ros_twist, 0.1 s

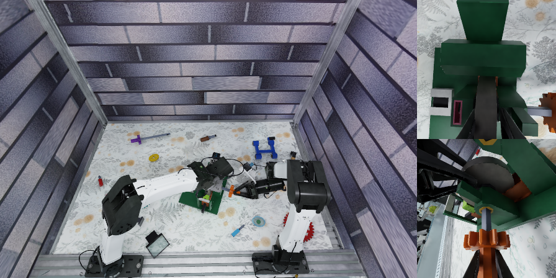R 261 -169 71, -4 94 -35, 65 -24 -72, 19. L 296 -57 108, 46 -11 -88, -29 -96 -3, 28. Camera -115 -36 903, 63 -1 -78, -2 -100 0

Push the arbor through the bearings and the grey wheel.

right_twist: {linear: {x: 0.005, y: 0.017, z: 0.000}, angular: {x: 0.00, y: 0.00, z: 0.00}}
right_gripper: {position: 0.000}
left_twist: {linear: {x: 0.000, y: 0.000, z: 0.000}, angular: {x: 0.00, y: 0.00, z: 0.00}}
left_gripper: {position: 0.028}
